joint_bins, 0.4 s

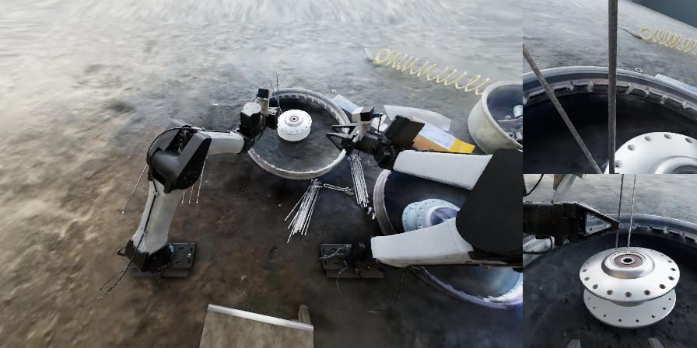R joints -16 98 45 21 -64 -28, 408 -266 143, 61 76 -23, 78 -63 -2, 39. L joints -34 144 95 42 5 -17, 560 -78 101, 78 -62 -12, -57 -77 29, 2. Camera 50 -9 562, 41 0 -91, 1 -100 0

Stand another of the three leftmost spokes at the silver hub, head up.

128 128 128 128 128 128 109 127 131 127 132 128 127 0
